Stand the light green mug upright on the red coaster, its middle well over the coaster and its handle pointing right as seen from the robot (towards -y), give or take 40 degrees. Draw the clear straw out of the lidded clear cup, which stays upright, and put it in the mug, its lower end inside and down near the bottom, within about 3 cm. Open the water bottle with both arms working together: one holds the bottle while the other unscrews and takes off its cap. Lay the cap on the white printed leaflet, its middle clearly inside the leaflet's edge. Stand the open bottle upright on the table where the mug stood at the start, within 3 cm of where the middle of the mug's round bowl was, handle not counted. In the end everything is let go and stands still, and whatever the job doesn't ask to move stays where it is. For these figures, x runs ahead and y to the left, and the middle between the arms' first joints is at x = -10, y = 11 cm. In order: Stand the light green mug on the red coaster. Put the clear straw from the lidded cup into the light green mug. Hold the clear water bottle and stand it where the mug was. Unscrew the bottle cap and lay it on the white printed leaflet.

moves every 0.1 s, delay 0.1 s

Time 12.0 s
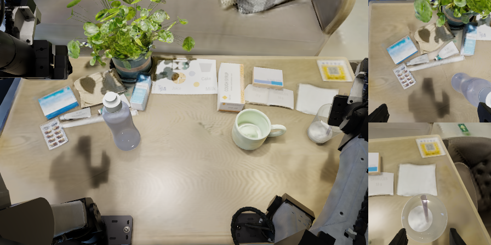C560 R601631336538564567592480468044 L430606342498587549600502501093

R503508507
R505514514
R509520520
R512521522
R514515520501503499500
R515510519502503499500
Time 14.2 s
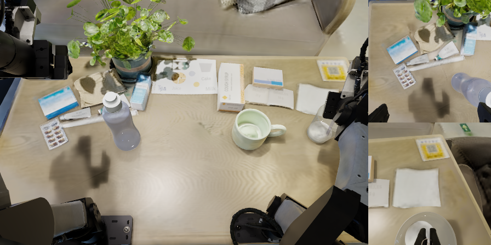C560 R605640345537565567593480468006 L430606342498587549600502501093

R492452508
R490439510
R488437508
R487442506
R486446504497501503494
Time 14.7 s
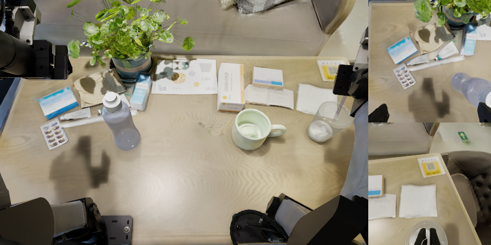C560 R602619351538562569593479469006 L430606342498587549600502501093

R486447503497501503494
R469466504493502504494
R453486505489503505494
R438514504484504506494
R438528502482507506494
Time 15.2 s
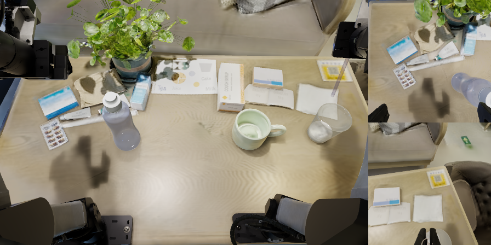C560 R590601358534565568594480473006 L430606342498587549600502501093

R442533499483510505494
R444529500484512504494
R446524501486512503494
R446522502487512502494
R456519499489511501494
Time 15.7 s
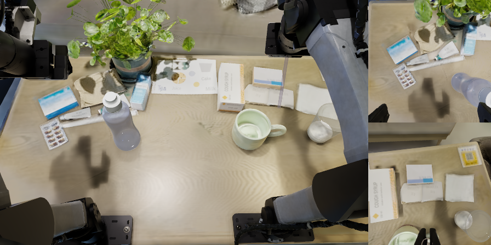C560 R560613364530581551595480476006 L430606342498587549600502501093

R465516497490510501494
R485507494494509500494
R498500492497507499494
R506496491499505499494
R506495493500503498494
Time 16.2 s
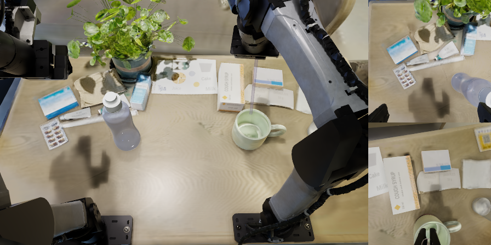C560 R547620365531586540594479472006 L430606342498587549600502501093

R505495494
R504494495
R504495495
R503495497
R502495498
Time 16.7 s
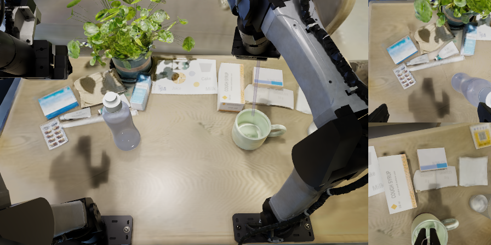C560 R548620364533586539593478470006 L430606342498587549600502501093

R501495499
R500496499
R500497499
hold
hold
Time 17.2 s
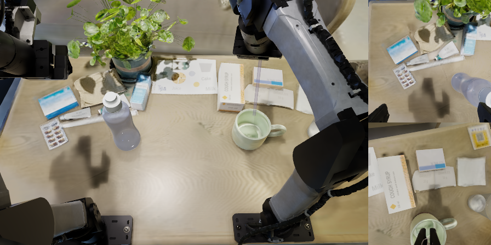C560 R549618364534585540593478469006 L430606342498587549600502501093

hold
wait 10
R500514499498500500494
R501526497496500500494
R501540494494500500494
R501545494494500500494
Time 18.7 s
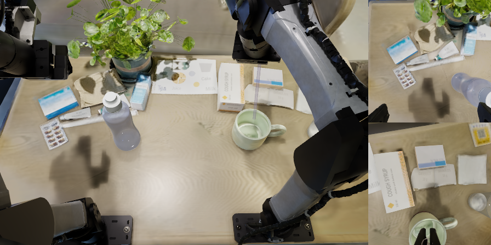C560 R549623362535586536592476470006 L430606342498587549600502501093

R500545495495500501494
R500544497496500502494
R499539498497500503494
R499534499498500503494
R498520501499500503494
